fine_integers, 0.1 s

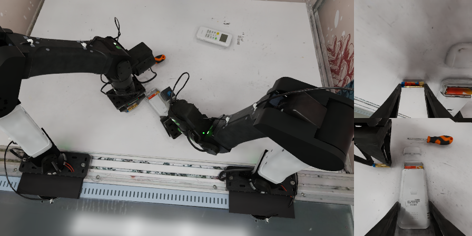R 190 -19 14, 55 53 -64, 69 -73 -1, 56. L 206 109 22, -3 1 -100, 67 -74 -3, 43. Camera -112 -70 700, 39 3 -92, 8 -100 0
19043,-1935,1377,-24092,-9547,-11159,5570,20557,10946,2181,-29110,-11177,440,4284

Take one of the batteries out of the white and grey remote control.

18854,-2052,1089,-24110,-9787,-11013,3968,21330,10939,2218,-29358,-11414,-1,5644
